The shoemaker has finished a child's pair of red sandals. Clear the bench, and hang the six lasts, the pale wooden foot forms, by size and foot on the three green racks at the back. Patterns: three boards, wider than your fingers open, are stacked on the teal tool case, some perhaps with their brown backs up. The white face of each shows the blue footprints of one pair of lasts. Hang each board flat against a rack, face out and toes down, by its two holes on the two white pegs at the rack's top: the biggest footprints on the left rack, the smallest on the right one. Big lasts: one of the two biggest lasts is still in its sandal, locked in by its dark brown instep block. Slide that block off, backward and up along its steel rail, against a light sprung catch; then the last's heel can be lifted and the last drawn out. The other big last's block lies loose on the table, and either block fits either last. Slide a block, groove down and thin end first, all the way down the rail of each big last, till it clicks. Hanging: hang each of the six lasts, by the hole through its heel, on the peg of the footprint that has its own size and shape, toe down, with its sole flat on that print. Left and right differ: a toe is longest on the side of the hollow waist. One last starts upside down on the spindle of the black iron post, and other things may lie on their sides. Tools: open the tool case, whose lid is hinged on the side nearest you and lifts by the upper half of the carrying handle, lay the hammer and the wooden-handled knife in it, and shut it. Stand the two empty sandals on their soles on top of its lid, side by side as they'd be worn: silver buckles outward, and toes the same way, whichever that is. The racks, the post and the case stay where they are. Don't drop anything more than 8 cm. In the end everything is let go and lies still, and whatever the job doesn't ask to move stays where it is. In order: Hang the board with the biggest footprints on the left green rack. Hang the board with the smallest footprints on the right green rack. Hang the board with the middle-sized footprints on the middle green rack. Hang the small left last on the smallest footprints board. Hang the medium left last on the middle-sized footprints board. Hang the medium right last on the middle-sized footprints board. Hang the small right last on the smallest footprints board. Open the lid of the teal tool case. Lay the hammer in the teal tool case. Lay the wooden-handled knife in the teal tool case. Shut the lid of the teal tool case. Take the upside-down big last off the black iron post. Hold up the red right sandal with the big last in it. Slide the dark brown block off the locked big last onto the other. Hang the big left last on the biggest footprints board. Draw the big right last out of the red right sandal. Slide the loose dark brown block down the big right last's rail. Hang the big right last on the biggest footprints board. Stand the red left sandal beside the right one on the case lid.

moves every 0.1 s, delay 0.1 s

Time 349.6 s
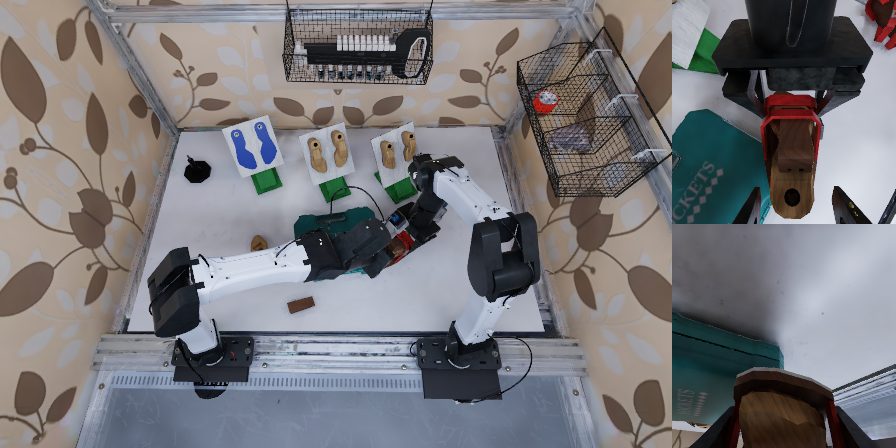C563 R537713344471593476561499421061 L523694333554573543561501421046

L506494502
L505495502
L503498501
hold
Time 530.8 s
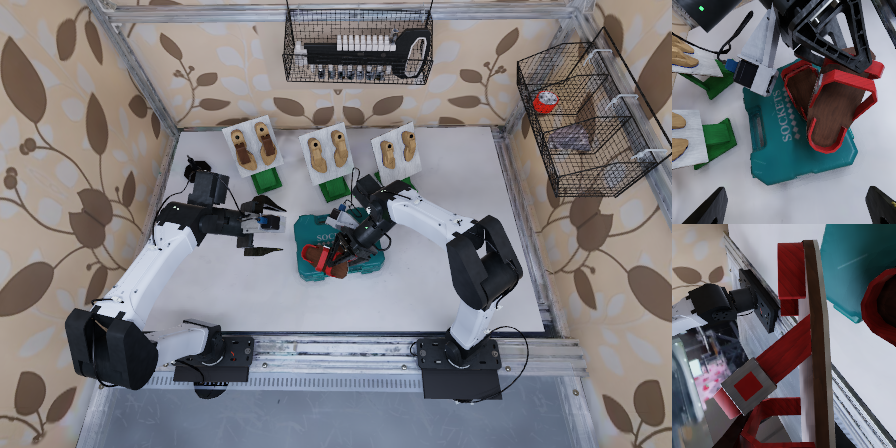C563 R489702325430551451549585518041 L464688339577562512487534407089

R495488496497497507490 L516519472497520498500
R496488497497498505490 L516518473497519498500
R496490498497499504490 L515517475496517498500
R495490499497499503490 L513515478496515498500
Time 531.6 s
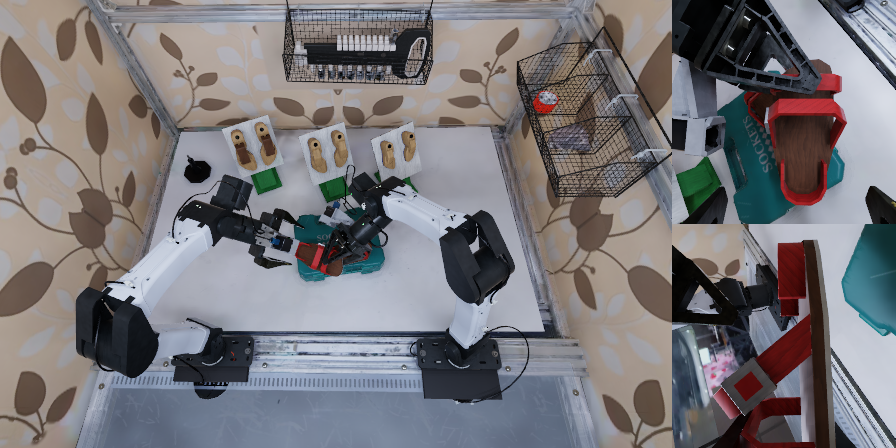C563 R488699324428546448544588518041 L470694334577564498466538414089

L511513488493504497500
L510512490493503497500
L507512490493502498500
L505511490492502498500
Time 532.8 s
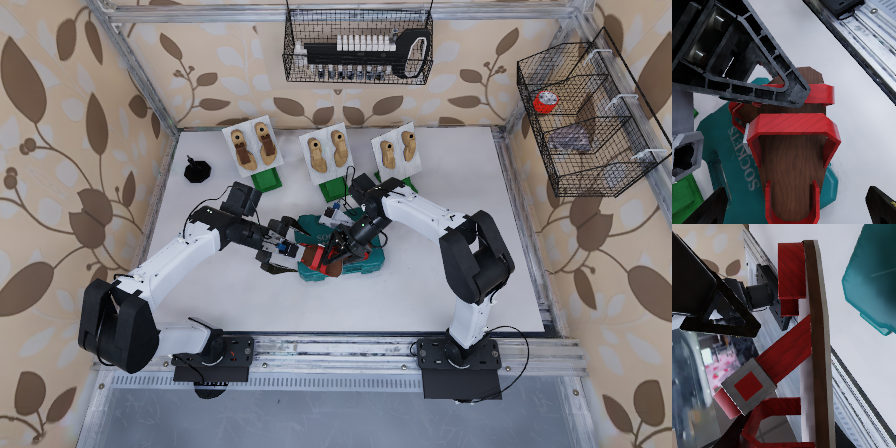C563 R488699324428546448544588517041 L473698331578562492465534413089

L501498499
hold
hold
hold
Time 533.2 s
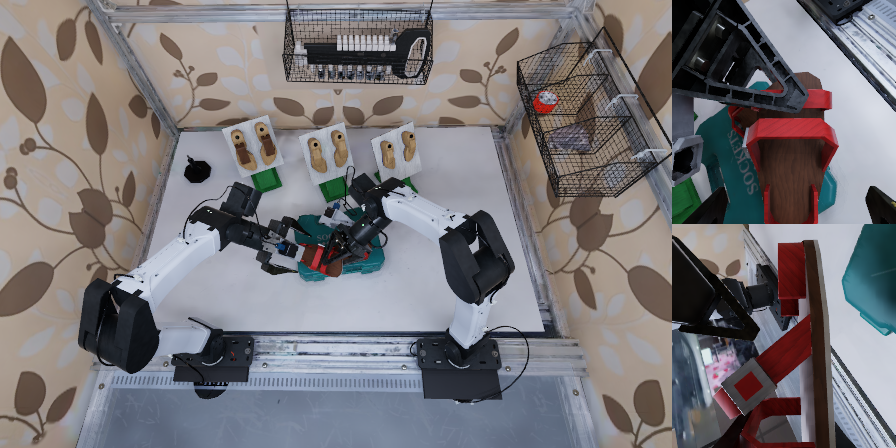C563 R488699324428546448544588517041 L474697331579561492464534413089

L505503500
L510507500
L513510500
L512512503
L510511506
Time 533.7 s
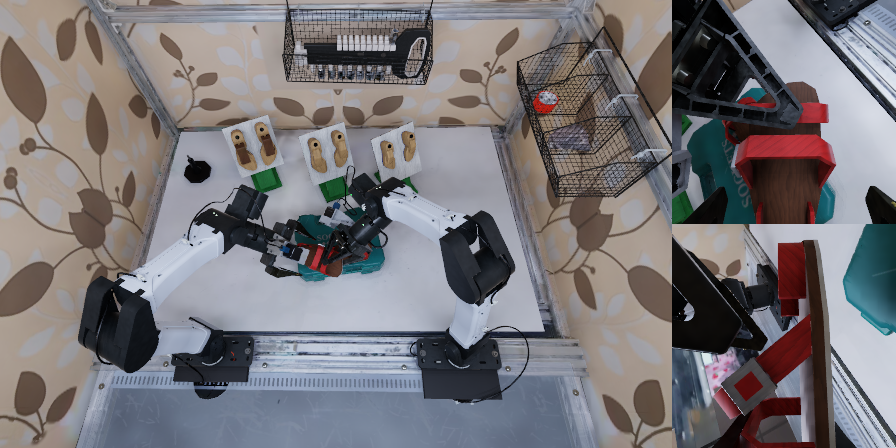C563 R488699324428546448544588517041 L477699328579560488463532413089

L506508508503498501500
L505507509503498502500
L505508508503498502500
L506509507503498502500
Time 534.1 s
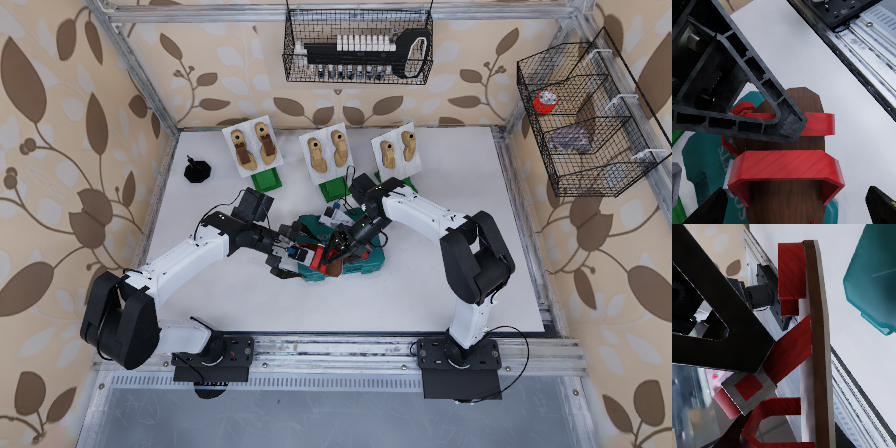C563 R488699324428546448544588517041 L480701328579560488463532413089

L507509507503498502500
L505508507503498502500
L502506507503498502500
L500505507503498501500
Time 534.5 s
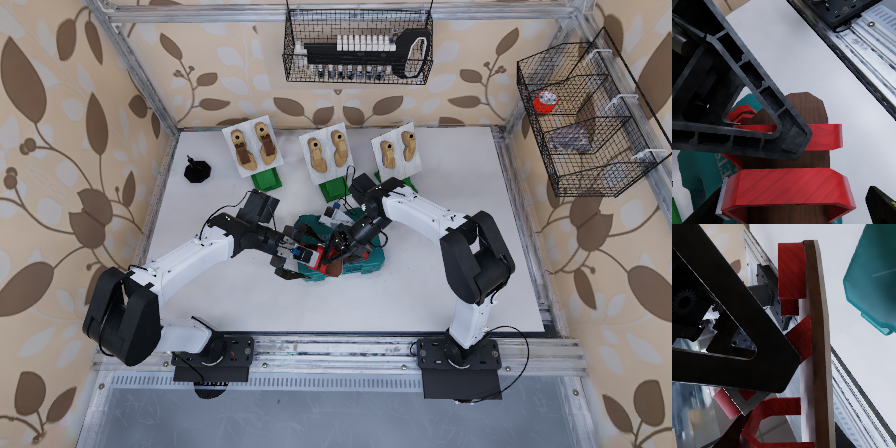C563 R488699324428546448544588517041 L482702328579560488462532413089

L499505507503498501500
L499505506503498502500
L499504506503498502500
L499504505502498502500
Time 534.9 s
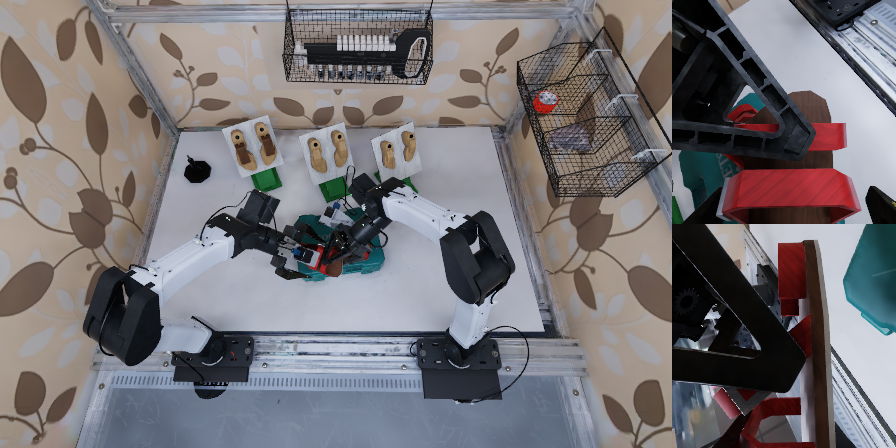C563 R488699324428546448544588517041 L482702329579561489463533413089

L499503504
L500502502
hold
hold
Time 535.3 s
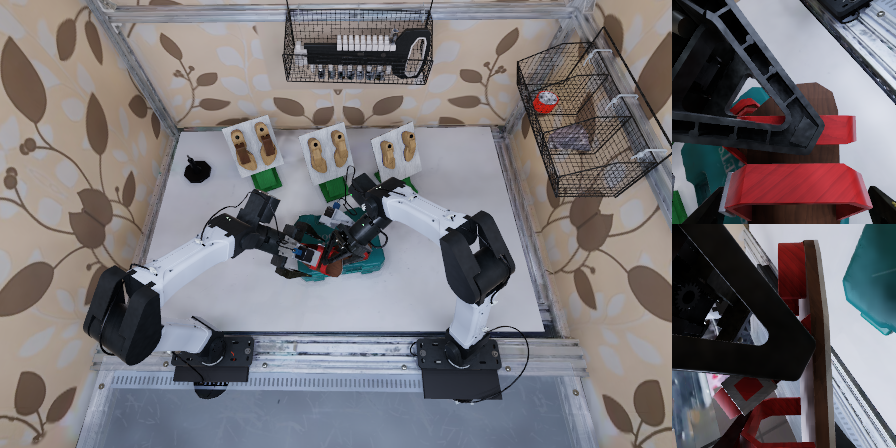C563 R488699324428546448544588517041 L481703330578562491464533413089

hold
hold
L500500499500500499460
L500500499500500499460
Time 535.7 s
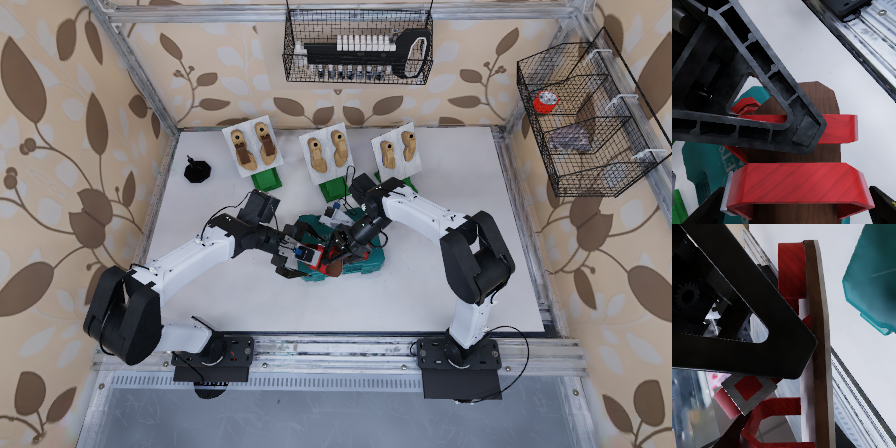C563 R488699324428546448544588517041 L481703330578562491464533413070

L500499499500500499460
L499499498500501500460
L499499498500501500460
L499499498499501500460
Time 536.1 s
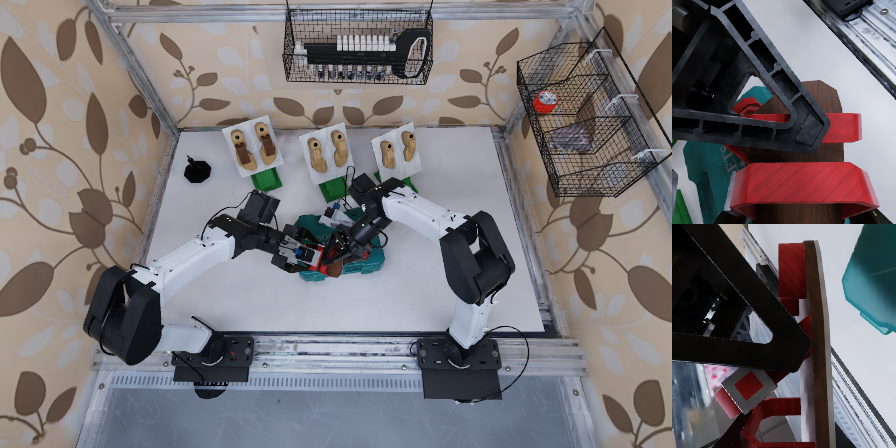C563 R488699324428546448544588517041 L482703330578562492464534413063

L499499498
L500499498
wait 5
R500500501500500500520
R500500501500500500520
R501500501500500500518
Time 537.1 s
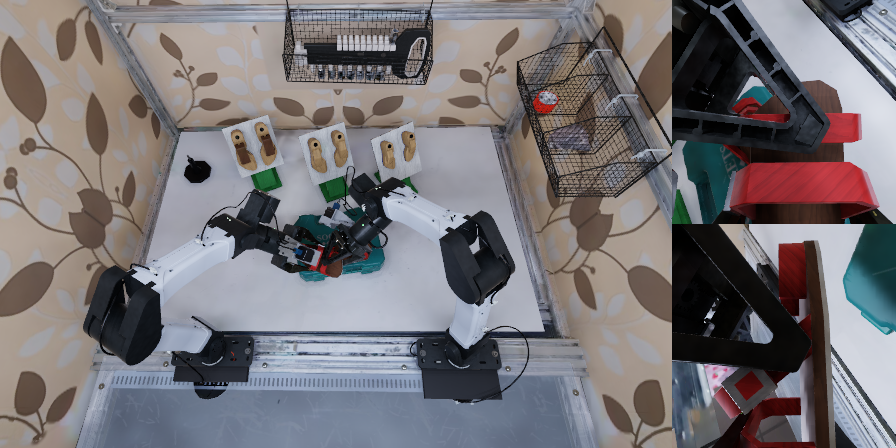C563 R488699324428546448544588517059 L481704329577563490463531412063

L502497504
L502497506503499498490
L503497506503499498490
R502501504500501499500 L503497505503499498490
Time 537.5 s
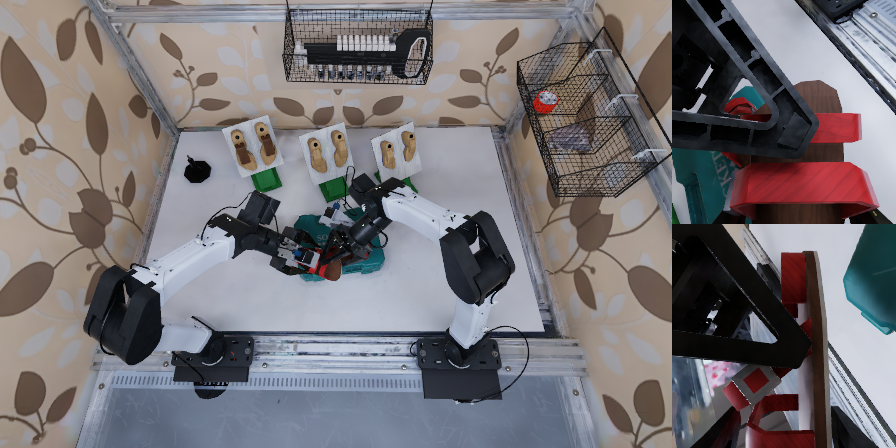C563 R488699323428546448544588517059 L481704329577562489463531413063

R504503507501502498500 L502497504
R510499511 L501498503
R515495514
R519491516
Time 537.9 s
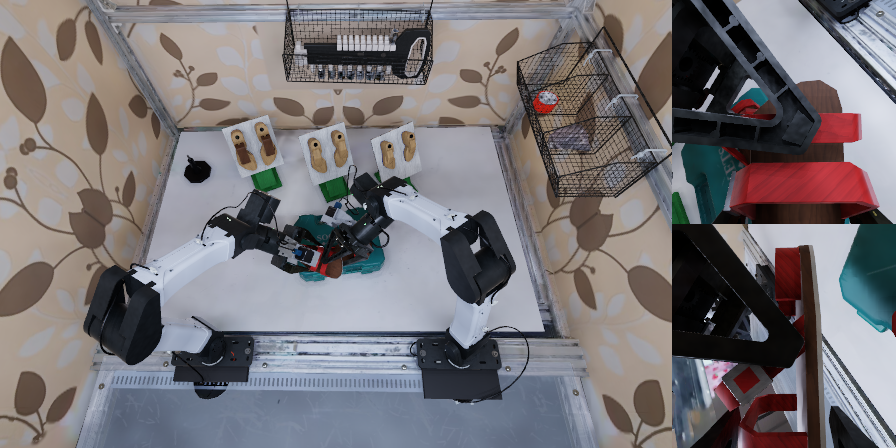C563 R490698326427546449544588517059 L482703330578561491463534413063

R522491516
R522494513499498497500
R522497510497498496500
R523496497497501498500 L501494502498497502490
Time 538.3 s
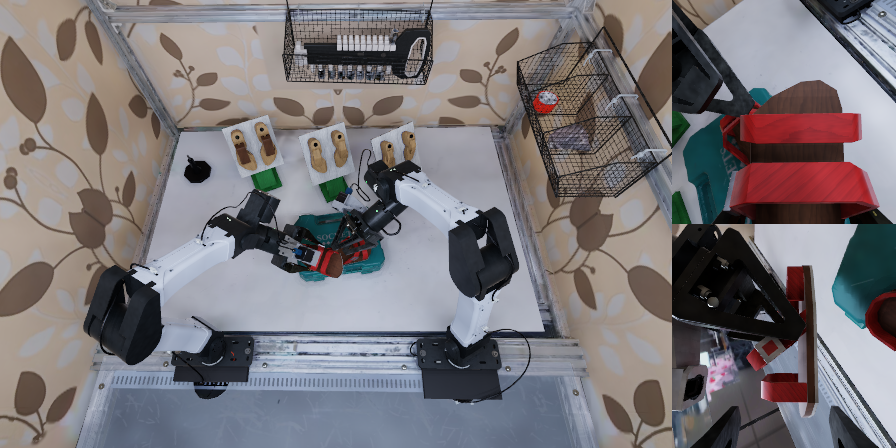C563 R496693332426547452543588520059 L482703330578561491464534413063

R524492484497505501500 L503488504496494504490
R530493475497509502500 L504479510493491506490
R534490473498512504500 L505472515491488508490
R529492480498512504500 L503475515490487509490
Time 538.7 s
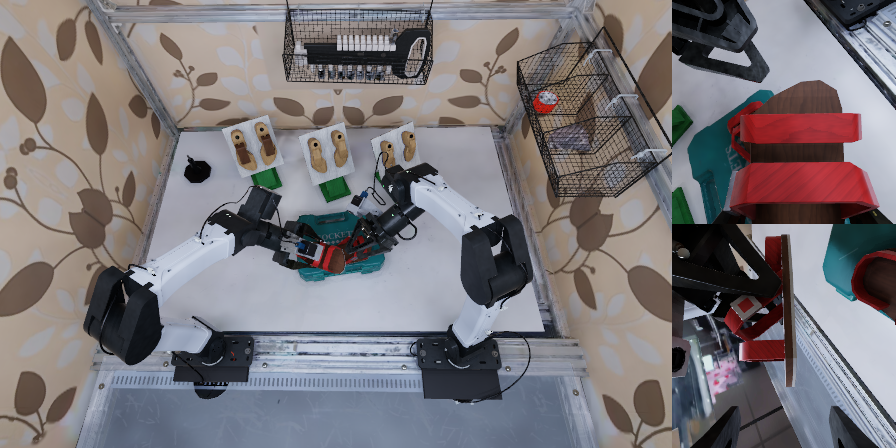C563 R506691325423546456544588515059 L484696333578562494469530410063

R528500483498513504500 L502486517487486511490
R528507483499513504500 L500495518485484513490
R527510483499513504500 L500499519485485513490
R524510486501512504500 L502502527486482514490
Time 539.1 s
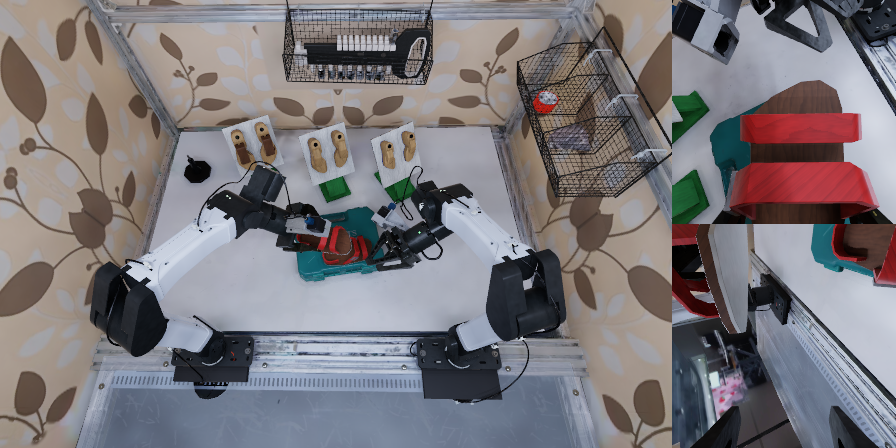C563 R517692318417545468545589508059 L486690340574567497479519404063

R520510488502511504500 L504505534486480515490
R512507493501508504500 L506515539488479515490
R505503497501504503500 L506524539490478516490
R499500501501501503500 L504525530492481514490
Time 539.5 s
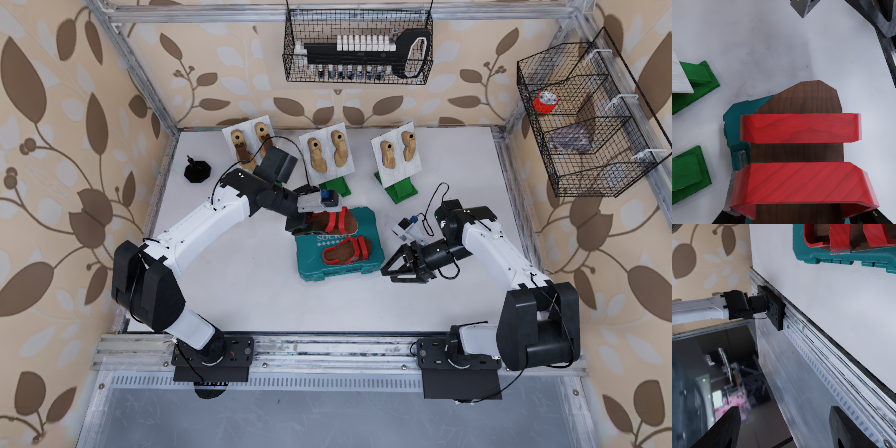C563 R522694315413545477544589506059 L489691351567574502496506400063

R498500501 L506530528494482513490
L508531527497483513490
R498500500498501503500 L510533527499484512490
L508525524501488509490
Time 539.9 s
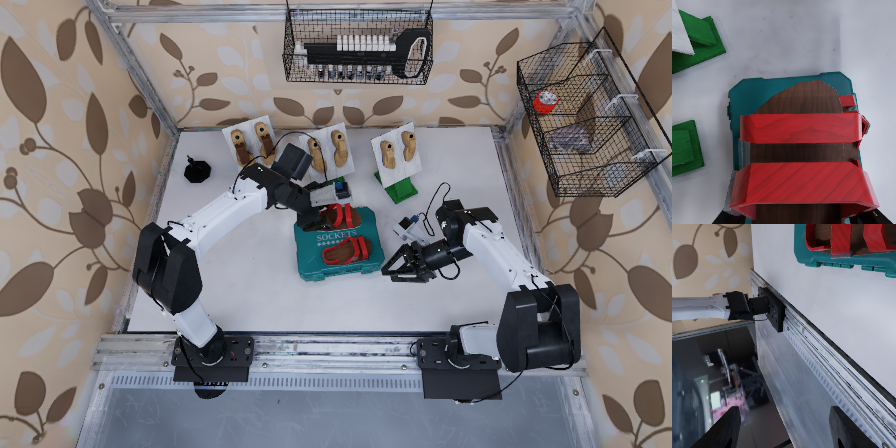C563 R522694315413544478543590507059 L492701356557582505510499401063

L506521520502489507490
L505517518503490506490
L506517515503491506490
L506517512502493505490
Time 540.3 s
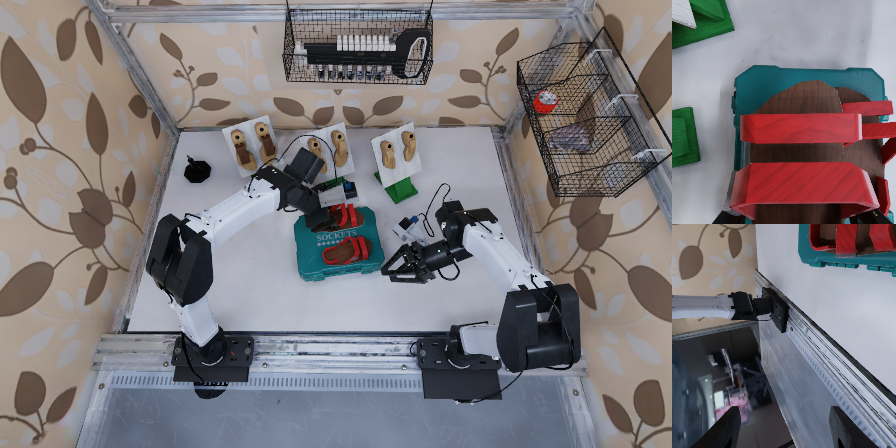C563 R522694315412542478542591506059 L494706359552585509519498402063

L503516511502495505490
L501515510503496504490
L500515508503498503490
L499516506503498503490
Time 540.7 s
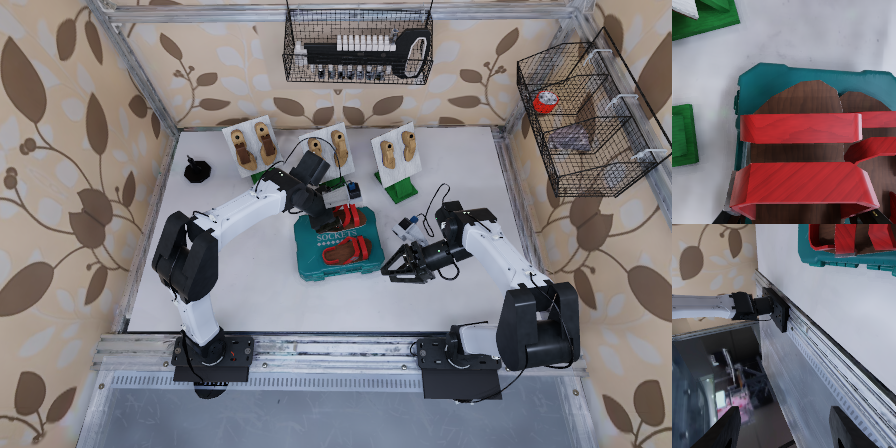C563 R522694315412542477542591506059 L495709361551585511522499403063

L498519504501499503490
L498520504501499504490
L498517504501499504490
L498515503501499504490
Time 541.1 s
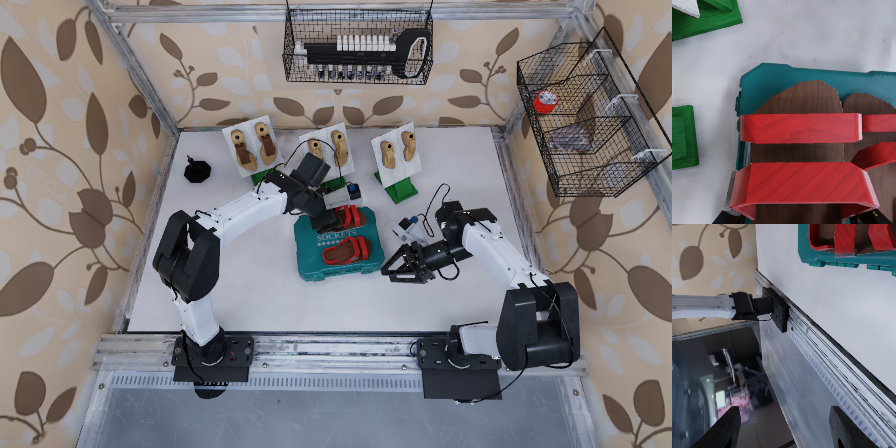C563 R522694315412542477542591506059 L495711361551585512523500403063

L497513503501499504490
L497512503501499504490
L497512502501499504490
L497512502501499504490
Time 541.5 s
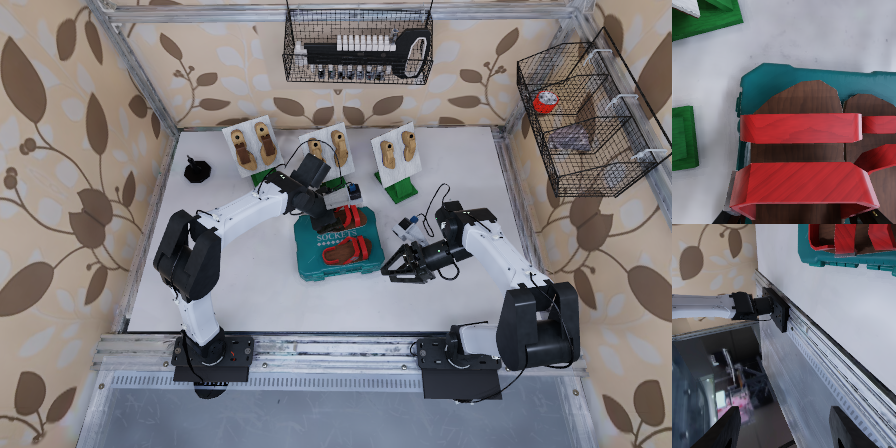C563 R522694315412542477542591506059 L495711362551585512523500403063

L497511501500500503490
L498507501
L499502501
hold
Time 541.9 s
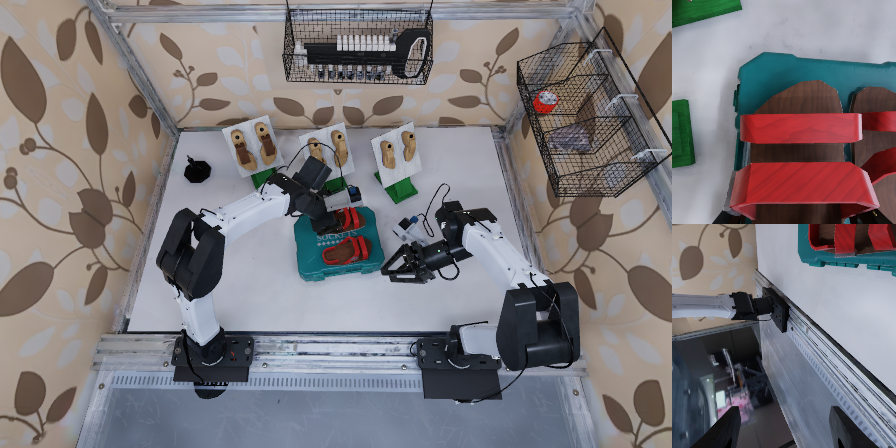C563 R522694315412542477542591506059 L495714362548587512524500403063

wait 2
L501504500
L502509501500500501490
L502509500
L501511500
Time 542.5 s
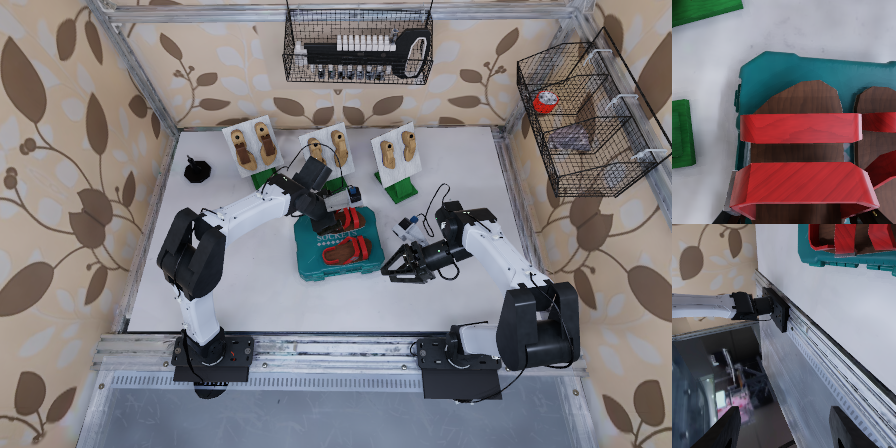C563 R522694315412542477542591506059 L495716362548587512524501403063

L501511499
L501510499
L501510500
L502510500
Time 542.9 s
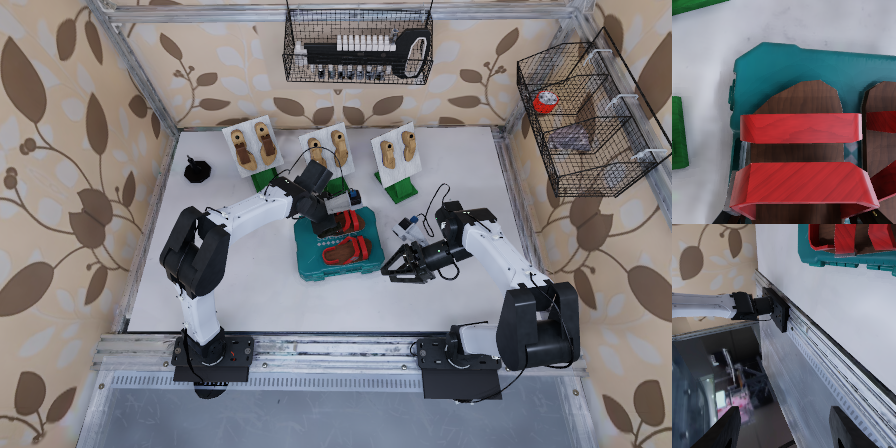C563 R522694315412542477542591506059 L495719362547587512524501403063

L502510500
L502508500
L501505500
L502502500
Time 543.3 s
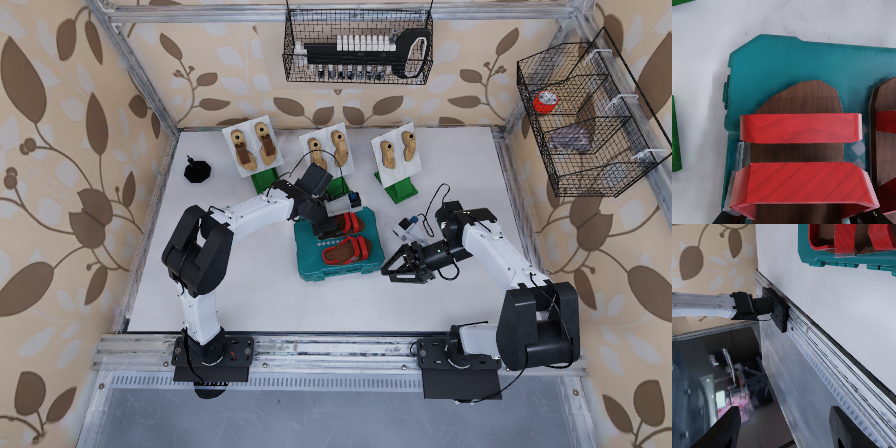C563 R522694315412542477542591506060 L495721362547587512524501403063

L501502499
L501502499
L500502498
hold
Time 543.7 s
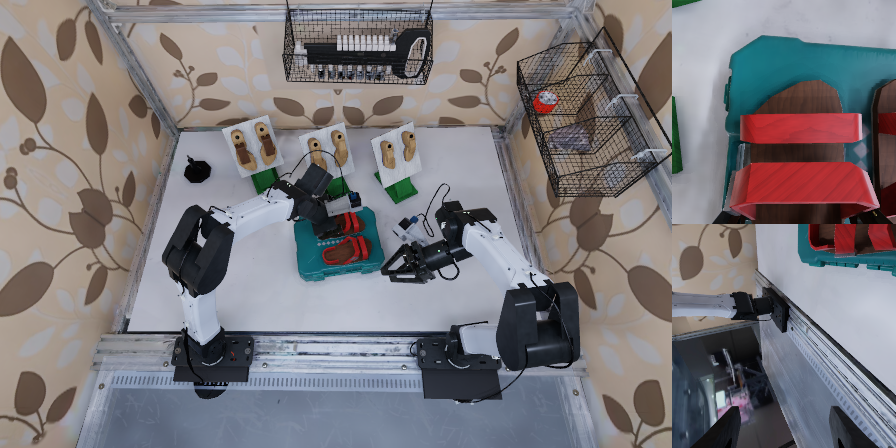C563 R522694315412542477542591506060 L495721362548587513524501403063

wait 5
L500501499500500500514
L501501498500500500514
L493482500501501499513
L485459503502500497500
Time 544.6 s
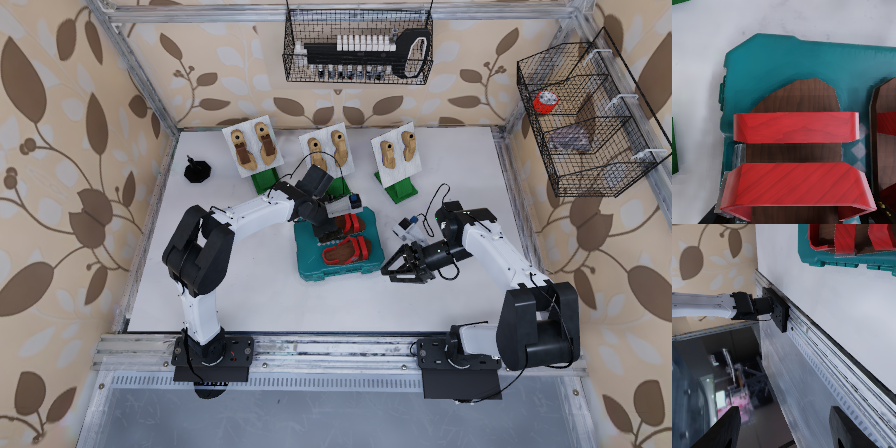C563 R522694315412542477542591506060 L495722361547587512523501403076

L481451503503500496500
L482443503504500495500
L487445509504500492500
L491452513503500491500
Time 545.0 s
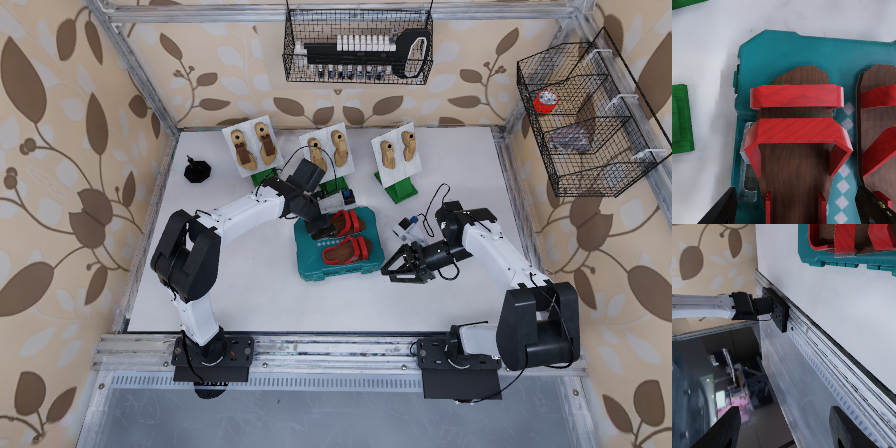C563 R522694315412542477542591506060 L490713362548586513524502403076

L492463526502500488500
L494470534503500486500
L498476529503501487500
L501489527503502488500
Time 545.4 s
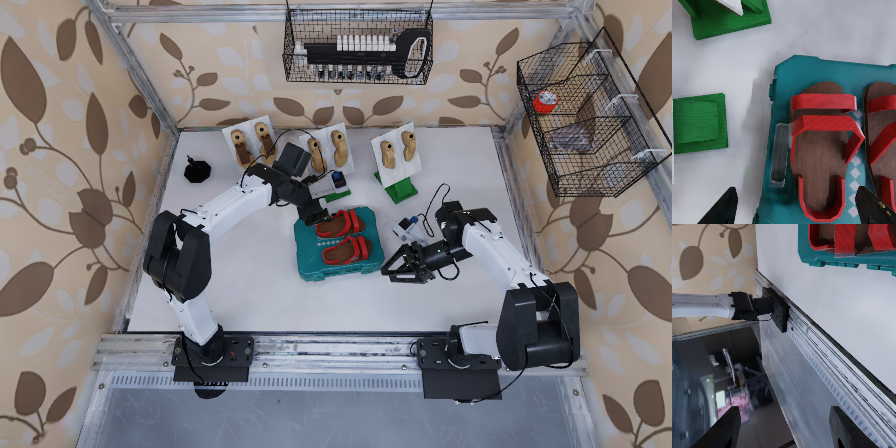C563 R522694315412542477542591506060 L487706370556581516527500404076

L504496524503503489500
L504496526504504489500
L502493527505503489500
L503488523506502491500
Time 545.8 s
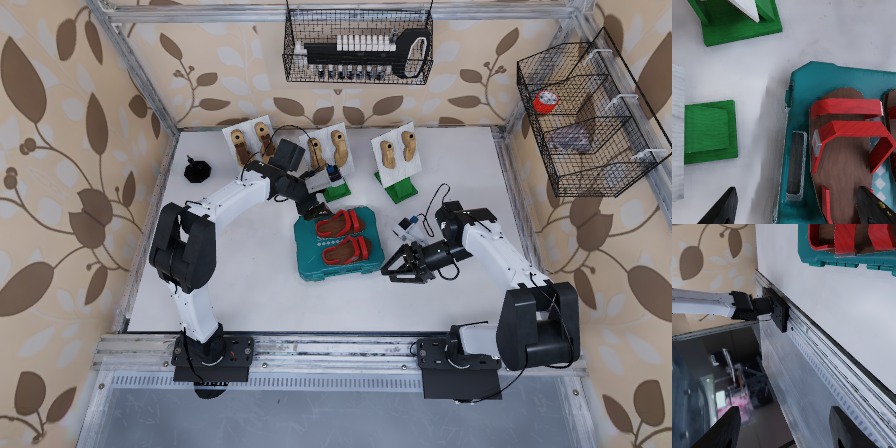C563 R522694315412542477542591506060 L487710375562578514526497403076

L504486520506502492500
L504486518506503493500
L503488518506502493500
L500490518505502493500
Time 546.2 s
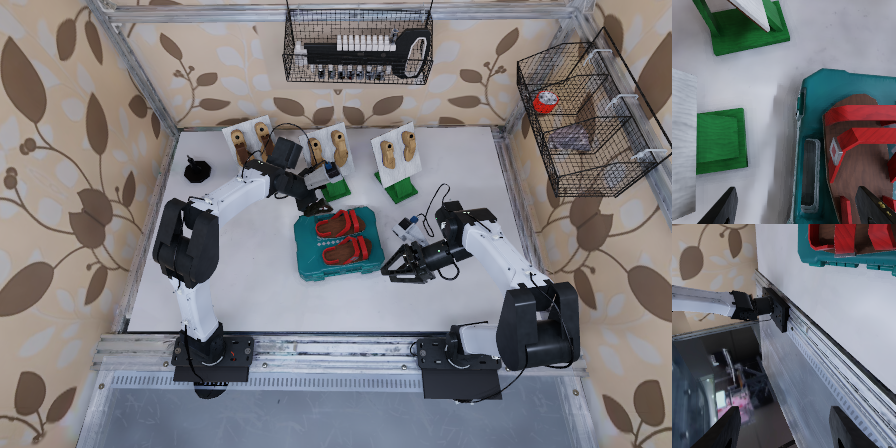C563 R522694315412542477542591506060 L488710378565574515524498403076

L500490518505501494500
L500491517504501494500
L501490515504501495500
L501487513504501495500
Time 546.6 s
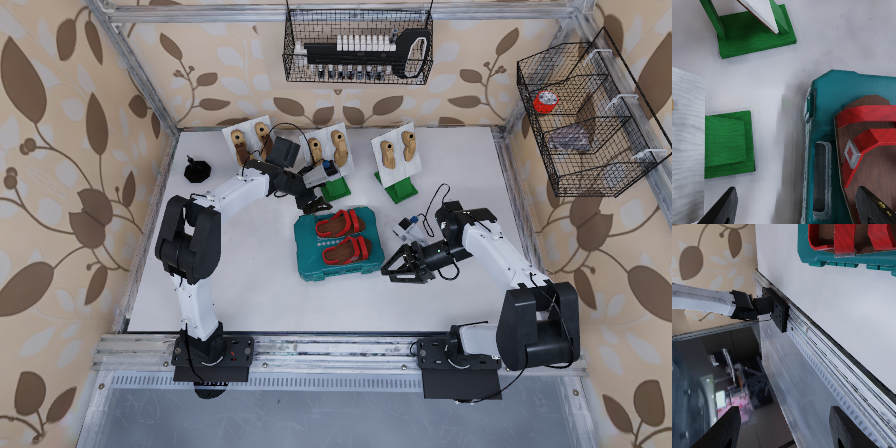C563 R522694315412542477542591506060 L487712381567573516524498403076

L501485511504501496500
L501485511504501496500
L500486510504501496500
L500487510504501496500
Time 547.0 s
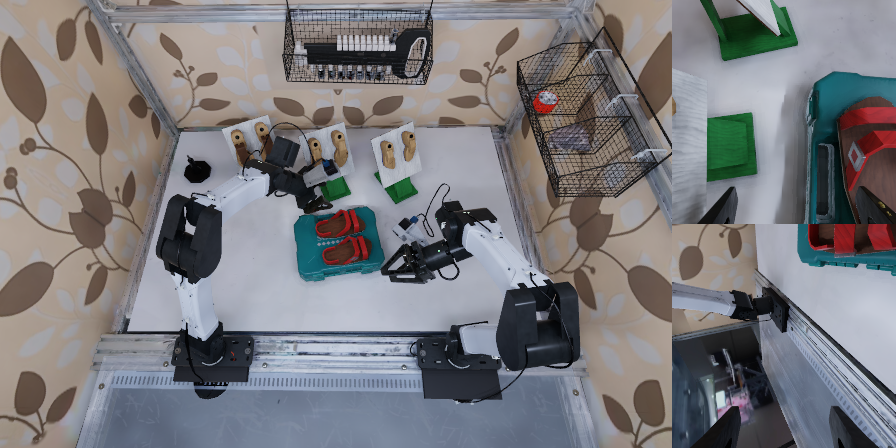C563 R522694315412542477542591506060 L488711381568572516524499403076

L500489508503501497500
L500493505
L501497501
hold
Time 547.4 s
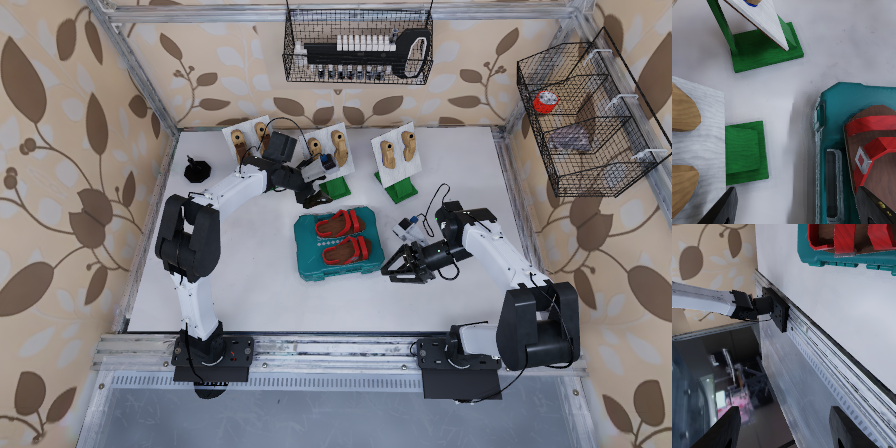C563 R522694315412542477542591506060 L488708384570569518523502403076

L500502499
L499502499
L499502499
hold
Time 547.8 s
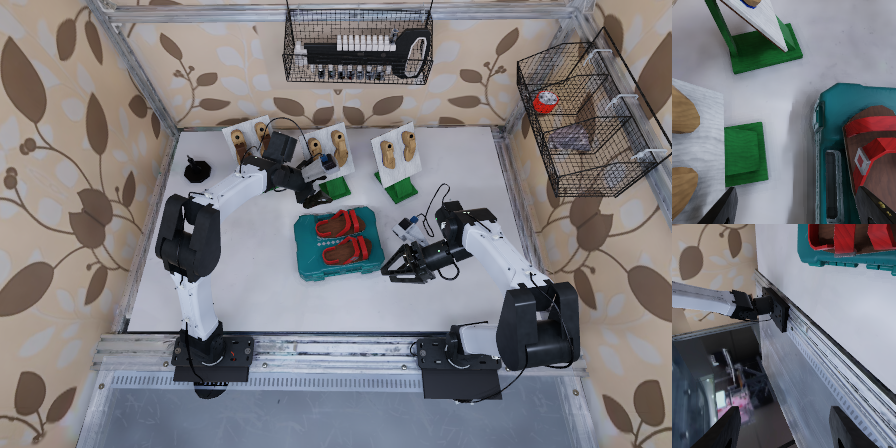C563 R522694315412542477542591506060 L488708384570569517523501403076

hold
hold
hold
hold
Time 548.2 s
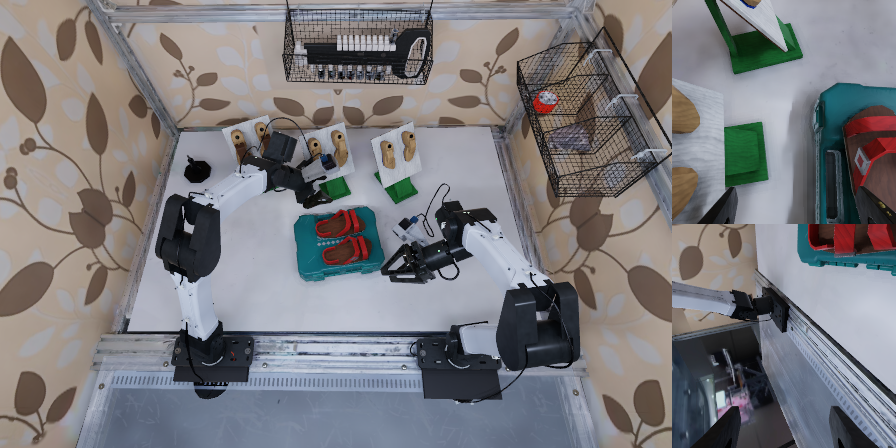C563 R522694315412542477542591506060 L488708384570569517523501403076

hold
hold
hold
hold
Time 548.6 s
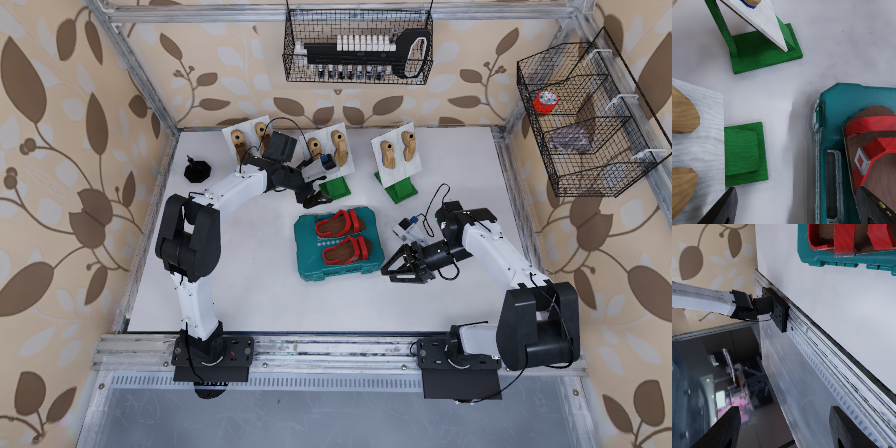C563 R522694315412542477542591506060 L488708384570569517523501403076

hold
hold
hold
hold
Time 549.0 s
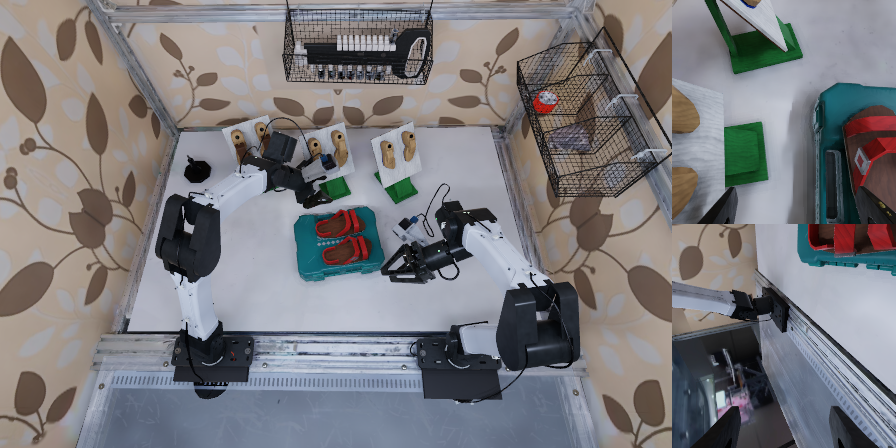C563 R522694315412542477542591506060 L488708384570569517523501403076

done
